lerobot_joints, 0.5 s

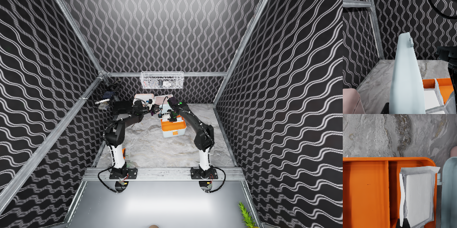R joints 31 114 114 -67 -12 -69, 380 -33 192, 21 38 -90, 95 16 28, 1. L joints -14 116 78 39 66 4, 458 35 251, 19 -98 0, -98 -19 -9, 24. Camera -119 -57 879, 63 0 -78, 0 -100 0
{"right_j1.pos": 31.1, "right_j2.pos": 114.2, "right_j3.pos": 113.7, "right_j4.pos": -67.0, "right_j5.pos": -12.1, "right_j6.pos": -68.6, "right_grip.pos": 1, "left_j1.pos": -13.8, "left_j2.pos": 115.6, "left_j3.pos": 77.6, "left_j4.pos": 39.4, "left_j5.pos": 65.6, "left_j6.pos": 4.4, "left_grip.pos": 25}

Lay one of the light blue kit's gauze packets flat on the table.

{"right_j1.pos": 34.1, "right_j2.pos": 105.4, "right_j3.pos": 118.1, "right_j4.pos": -69.7, "right_j5.pos": -6.4, "right_j6.pos": -67.9, "right_grip.pos": 0, "left_j1.pos": -13.8, "left_j2.pos": 115.7, "left_j3.pos": 77.4, "left_j4.pos": 37.8, "left_j5.pos": 65.3, "left_j6.pos": 4.7, "left_grip.pos": 22}
